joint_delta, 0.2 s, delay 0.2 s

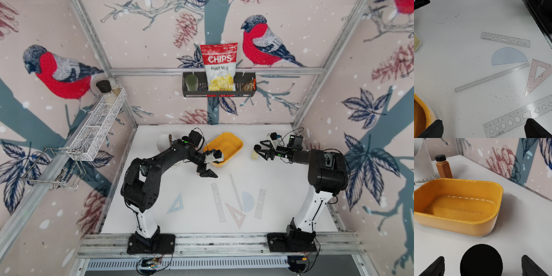R joints -12 115 62 10 -65 -37, 458 -246 113, 49 82 -28, 85 -53 -7, 75. L joints -27 105 76 -41 50 64, 297 14 151, -15 -78 -61, -98 18 2, 75. Camera -123 63 880, 65 -1 -76, -1 -100 0

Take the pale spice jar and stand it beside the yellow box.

R490460522429477458501 L500500500500500500501
